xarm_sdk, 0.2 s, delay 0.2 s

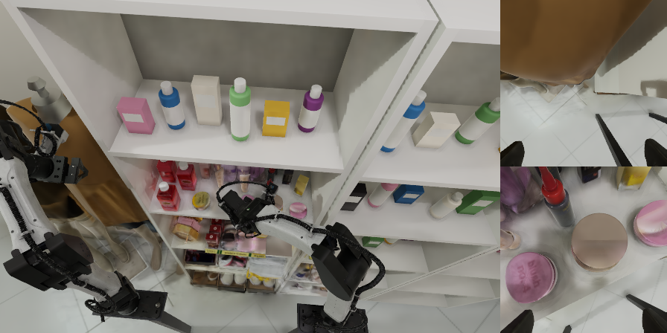R 297 -78 458, 57 -23 -79, -44 -90 -6, 84. L 278 477 662, 47 -2 -88, -1 -100 2, 94. Camera -110 -46 1315, 57 2 -82, 7 -100 2
right.set_servo_cartesian([297.1, -78.4, 458.0, -175.9, -37.7, -28.6])
right.set_gripper_position(760)
left.set_servo_cartesian([277.9, 477.3, 662.1, 178.6, -28.2, 0.0])
left.set_gripper_position(850)

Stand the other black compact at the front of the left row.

right.set_servo_cartesian([311.3, -97.9, 448.9, -181.4, -35.3, -25.1])
right.set_gripper_position(766)
left.set_servo_cartesian([277.8, 477.1, 662.3, 178.6, -28.3, 0.0])
